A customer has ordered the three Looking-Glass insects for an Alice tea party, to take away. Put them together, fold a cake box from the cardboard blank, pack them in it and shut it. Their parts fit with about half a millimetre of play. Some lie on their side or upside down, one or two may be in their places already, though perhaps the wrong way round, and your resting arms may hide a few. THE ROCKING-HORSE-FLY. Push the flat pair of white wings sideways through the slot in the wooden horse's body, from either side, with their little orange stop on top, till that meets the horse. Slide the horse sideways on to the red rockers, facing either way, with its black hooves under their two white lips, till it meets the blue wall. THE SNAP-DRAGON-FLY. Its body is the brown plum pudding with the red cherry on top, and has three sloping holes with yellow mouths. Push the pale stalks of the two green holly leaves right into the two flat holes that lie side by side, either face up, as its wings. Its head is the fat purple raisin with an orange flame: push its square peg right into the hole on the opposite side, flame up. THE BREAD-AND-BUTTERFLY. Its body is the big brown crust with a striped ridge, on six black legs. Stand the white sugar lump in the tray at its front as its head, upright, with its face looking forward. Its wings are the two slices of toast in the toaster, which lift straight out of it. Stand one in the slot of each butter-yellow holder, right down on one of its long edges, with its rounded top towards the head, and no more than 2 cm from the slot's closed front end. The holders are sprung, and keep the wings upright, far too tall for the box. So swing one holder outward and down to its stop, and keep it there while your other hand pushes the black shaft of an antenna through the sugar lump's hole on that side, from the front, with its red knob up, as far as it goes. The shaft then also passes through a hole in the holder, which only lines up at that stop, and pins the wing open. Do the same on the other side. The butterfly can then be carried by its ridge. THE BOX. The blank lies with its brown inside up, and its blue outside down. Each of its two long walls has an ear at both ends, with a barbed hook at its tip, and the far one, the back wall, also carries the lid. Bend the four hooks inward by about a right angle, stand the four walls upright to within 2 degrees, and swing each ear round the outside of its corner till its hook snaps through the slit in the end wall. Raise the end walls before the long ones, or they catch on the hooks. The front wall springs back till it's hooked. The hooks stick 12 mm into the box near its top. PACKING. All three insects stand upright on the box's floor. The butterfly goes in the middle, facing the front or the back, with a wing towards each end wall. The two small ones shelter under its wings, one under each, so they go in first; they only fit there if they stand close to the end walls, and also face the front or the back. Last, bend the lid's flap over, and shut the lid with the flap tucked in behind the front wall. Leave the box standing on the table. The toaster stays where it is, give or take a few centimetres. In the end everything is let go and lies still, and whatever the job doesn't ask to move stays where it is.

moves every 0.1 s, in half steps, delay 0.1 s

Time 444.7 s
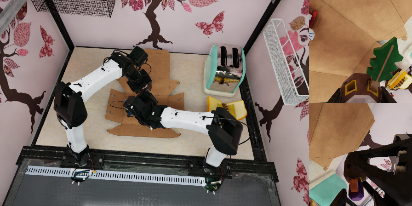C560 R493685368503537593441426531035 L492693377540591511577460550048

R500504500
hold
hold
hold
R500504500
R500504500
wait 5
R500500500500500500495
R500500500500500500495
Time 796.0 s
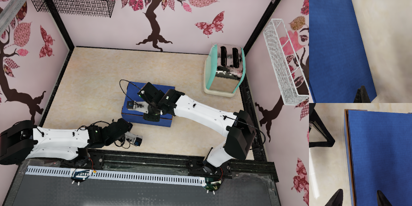C560 R491695345466589531511471595045 L472720340544565562463576447000

R492478505502500506500
R494482504502500506500
R494484502
R494484504
R494484504
R494484504
R494484504
R494484504
R494484504
R494484504
R496486504
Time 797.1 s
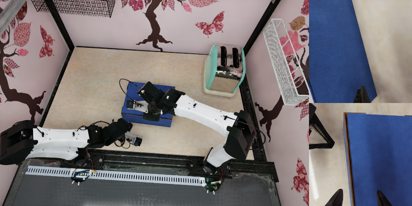C560 R490694345465588531511471595045 L472720340544565562463576447000

R498490502
R498494502
hold
hold
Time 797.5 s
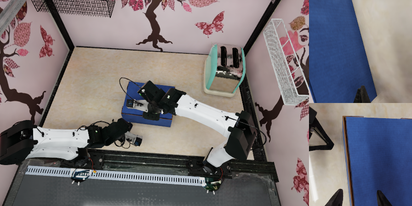C560 R490692346464587532511470595045 L472720340544565562463576447000

hold
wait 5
R528496500500500500516 L492480501
R558490500500500500516 L484458501
R582486498500500498509 L480440502
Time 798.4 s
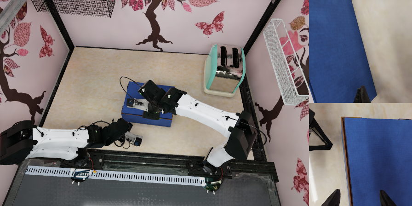C560 R491691347463587533513469594056 L472719340544565562463576447000

R593490489 L474438500
R595500481493494492500 L466450501498502506500
R593512477491492491500 L462460497497502510500
R594514475489492491500 L458456497495504510540
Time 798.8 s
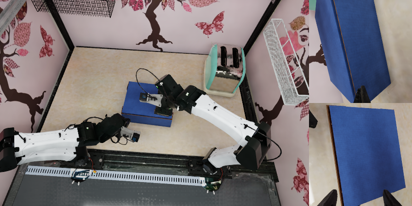C560 R505684350462584538517466592060 L470706341546561565468579448000

R592512473489490491500 L458448499495504510540
R588512473489490491500 L456446501495504508540
R588512471487488491500 L456444501495506508521
R586514469487488491500 L454446499495508510514
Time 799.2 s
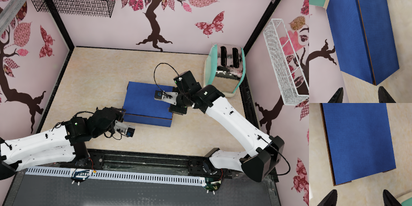C560 R520681350463584540518465592060 L464695343545561566468579448051

R584514468485488493500 L454446499495508508500
R552518466486486495500 L444470502495510508500
R522522466486486495500 L436498505495510508500
R498524468488486497500 L444516502495512508500
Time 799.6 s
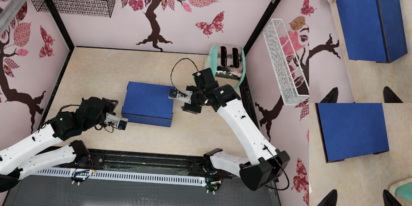C560 R533679350465585539518465592060 L455685346542561567469579447060

R494522474488490499500 L465530495494518506500
R494522476488492499500 L485542491494520504500
R494522478488492499500 L491548489494520502500
R496520478488494499500 L495542490496518502500
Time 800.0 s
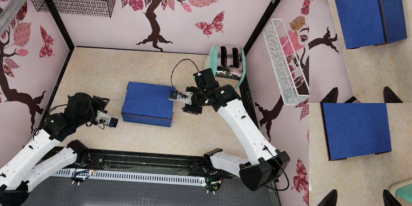C560 R533680349465586538515465593060 L447686348540562567468578447060

R496520478490494499500 L497532492498516500500
R496520480490494499500 L502526494500514498500
R496520480490496499500 L502524496500512498500
R496520480490496499500 L500522498502510498500
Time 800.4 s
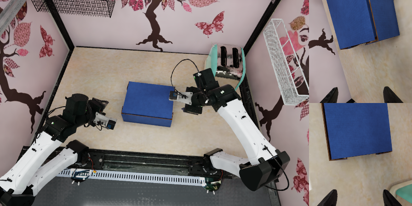C560 R533680349465586537514465593060 L445691348541564565465577446060

R496520480490496499500 L500522500502508496500
R496520480490496499500 L502518500502508496500
R496520480490496499500 L506512498502508496500
R496520480490496499500 L508508497502508496500
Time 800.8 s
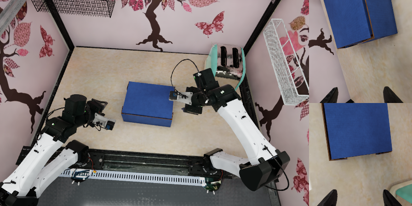C560 R533680349465586537514465593060 L443693348542564564465577446060

R496520480490496499500 L508508497502508498500
R496520480490496499500 L508510497500506498500
R496520480490496499500 L506510498500506498500
R497516484492496501500 L506510498500506496500
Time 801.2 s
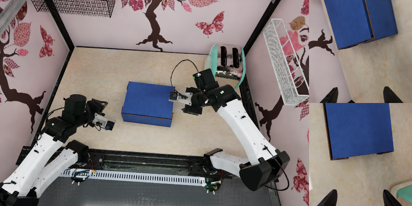C560 R533681348465586536513467593060 L444693348542564564464577447060

R497508490494498500500 L506510498500506498500
R498504494 L506510498500506498500
R498504496 L508510497500506498500
R498502496 L508510497500506498500
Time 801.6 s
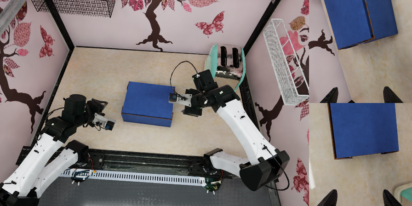C560 R533682347464587534512469594060 L443693348542564564464577447060

R498502498 L508510497500506498500
R498502498 L506510498500506498500
L506510498
L508510497500506496500
L508510497500506496500
L506510498
L506510498
L506510498
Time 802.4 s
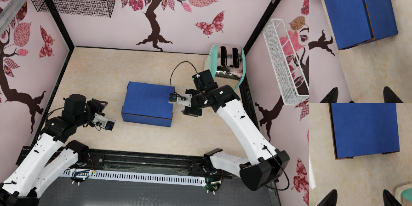C560 R533682347464587533512470594060 L444692348543564564464577447060

L506510498
L506510498
L506510498
L506510498
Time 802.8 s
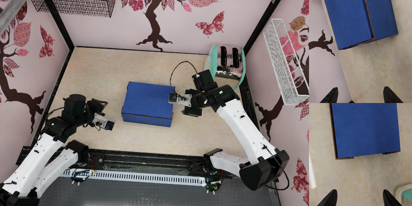C560 R533682347464588532512470595060 L444692348543564564464577447060

L506510498
L506508498
L504504498
hold
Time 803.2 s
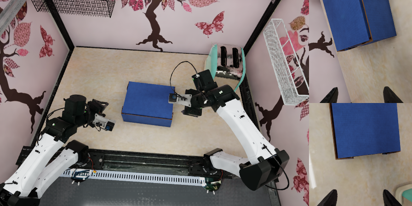C560 R533682347464588532512470595060 L444694348544564563464577448060

hold
hold
hold
hold
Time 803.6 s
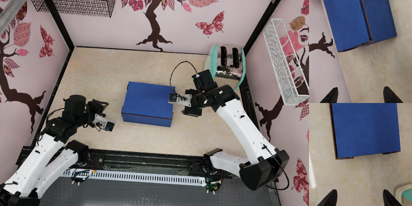C560 R533682347464588532512470595060 L444694348545563563464578448060

hold
hold
hold
hold
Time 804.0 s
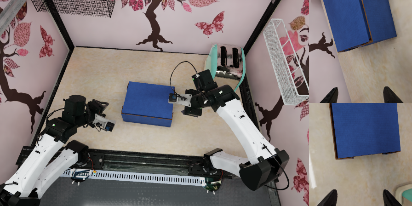C560 R533682347464588532512470595060 L444694348545563563464578448060

hold
hold
hold
hold
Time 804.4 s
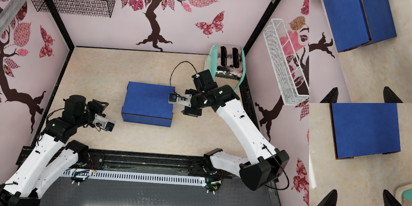C560 R533682347464588532512470595060 L444694348545563563464578448060

hold
hold
hold
hold
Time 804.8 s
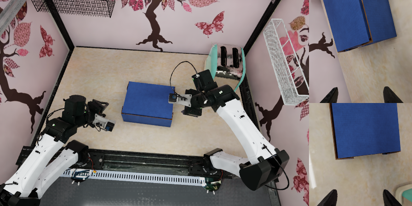C560 R533682347464588532512470595060 L444694348545563563464578448060

done
